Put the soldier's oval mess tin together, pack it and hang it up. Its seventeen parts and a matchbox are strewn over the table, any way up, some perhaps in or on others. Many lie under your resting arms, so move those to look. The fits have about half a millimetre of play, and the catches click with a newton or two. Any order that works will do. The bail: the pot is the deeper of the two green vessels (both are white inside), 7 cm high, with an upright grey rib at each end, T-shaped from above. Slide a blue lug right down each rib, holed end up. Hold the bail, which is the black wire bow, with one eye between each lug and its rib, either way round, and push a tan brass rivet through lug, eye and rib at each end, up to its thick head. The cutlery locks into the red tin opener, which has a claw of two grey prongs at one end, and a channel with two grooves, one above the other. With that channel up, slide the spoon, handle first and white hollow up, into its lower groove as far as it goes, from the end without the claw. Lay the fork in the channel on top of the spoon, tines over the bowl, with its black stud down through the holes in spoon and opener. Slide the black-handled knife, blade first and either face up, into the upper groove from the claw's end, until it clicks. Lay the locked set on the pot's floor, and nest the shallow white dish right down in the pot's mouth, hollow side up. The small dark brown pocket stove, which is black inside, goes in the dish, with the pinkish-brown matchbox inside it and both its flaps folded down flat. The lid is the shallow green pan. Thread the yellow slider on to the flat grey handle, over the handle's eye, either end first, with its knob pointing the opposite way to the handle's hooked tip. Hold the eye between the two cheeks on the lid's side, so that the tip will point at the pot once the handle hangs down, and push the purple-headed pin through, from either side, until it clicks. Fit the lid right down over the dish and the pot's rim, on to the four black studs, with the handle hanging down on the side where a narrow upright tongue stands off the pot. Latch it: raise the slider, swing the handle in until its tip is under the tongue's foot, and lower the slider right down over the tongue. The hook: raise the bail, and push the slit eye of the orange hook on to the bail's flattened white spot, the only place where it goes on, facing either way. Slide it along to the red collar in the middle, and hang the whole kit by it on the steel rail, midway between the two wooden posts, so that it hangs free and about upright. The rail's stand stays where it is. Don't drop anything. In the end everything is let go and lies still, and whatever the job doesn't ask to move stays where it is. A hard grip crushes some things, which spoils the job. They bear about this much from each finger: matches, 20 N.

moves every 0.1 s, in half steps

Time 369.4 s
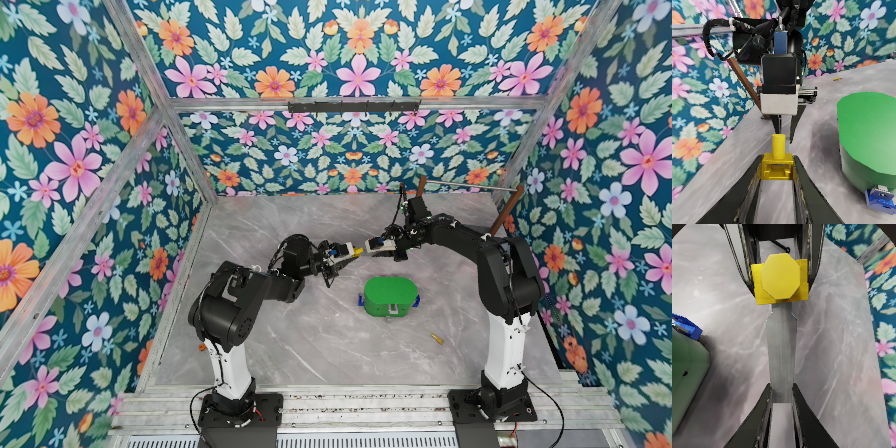C551 R529702380428569509478466591019 L515687372591516538530539413028

R504506493 L505502497494506499490
R504506493 L507502496492508500490
R504506493 L509504494492508500490
R503504495 L509504494492508500490
